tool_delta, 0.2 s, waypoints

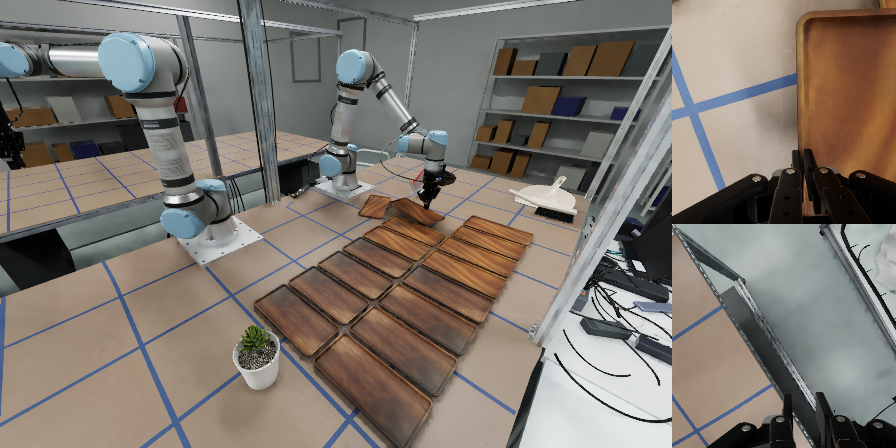R -967 243 790, -1 100 -1, -27 1 96, 22. L 413 535 1099, 0 100 0, -85 0 -52, 6. Camera 592, 0 50 87, 100 0 0

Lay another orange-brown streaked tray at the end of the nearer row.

R500500500500500500501 L531468511499501472494
